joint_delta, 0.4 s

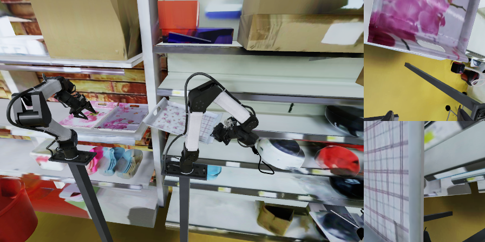R joints -75 95 56 -88 -45 -72, 156 -430 319, 58 58 -57, -3 -68 -73, 3. L joints 19 53 52 -76 33 -7, 175 276 372, 36 -44 -82, 27 -79 55, 57. Camera -628 -389 855, 85 14 -50, 16 -99 0

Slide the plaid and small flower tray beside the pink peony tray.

R653420454510509582497 L484514528471533560501
